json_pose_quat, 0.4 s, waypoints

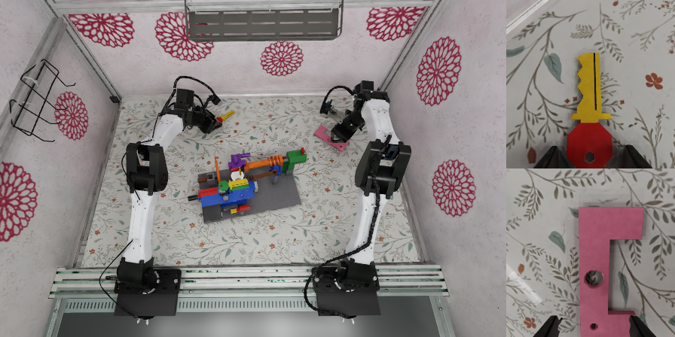R 507 -346 59, 15 21 -96, 77 -63 -2, 48. L 615 128 14, 43 -56 -71, -79 -62 1, 49. Camera -42 -35 905, 44 1 -90, -1 -100 -2
{"right": {"position": [0.507, -0.346, 0.059], "rotation": [0.065, -0.897, -0.422, -0.116], "gripper": 0.048}, "left": {"position": [0.615, 0.128, 0.014], "rotation": [0.171, 0.833, -0.402, 0.340], "gripper": 0.049}}

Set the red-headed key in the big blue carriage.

{"right": {"gripper": 0.049}, "left": {"rotation": [0.170, 0.833, -0.402, 0.340], "gripper": 0.008}}
